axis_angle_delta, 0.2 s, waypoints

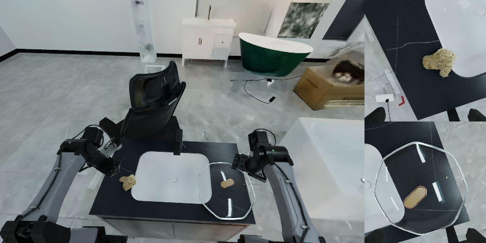R 271 -312 231, 29 -4 -96, -38 -92 -8, 92. L 272 309 206, 25 -7 -97, -42 -91 -4, 92. Camera -72 -36 876, 70 2 -71, 4 -100 1

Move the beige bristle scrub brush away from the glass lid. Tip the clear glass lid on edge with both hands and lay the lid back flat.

right position: 0.4 0.8 -3.3; rotation: 0.13 0.24 -0.96 15.6
left position: 0.7 -1.7 -4.1; rotation: 0.25 0.27 -0.93 14.0
